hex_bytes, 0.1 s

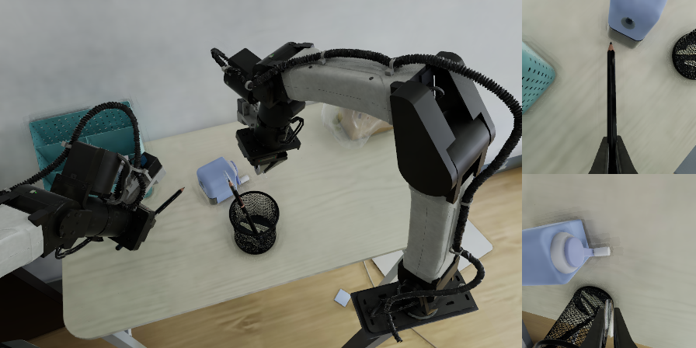R 1 646 424, -16 98 -8, 90 18 40, 9. L -201 649 311, 30 88 37, 86 -9 -50, 6. Camera 740, 0 84 54, 100 0 0

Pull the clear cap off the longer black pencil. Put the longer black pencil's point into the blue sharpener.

7238AE87C7917C16A1F828007F78077FE7F2814FFF
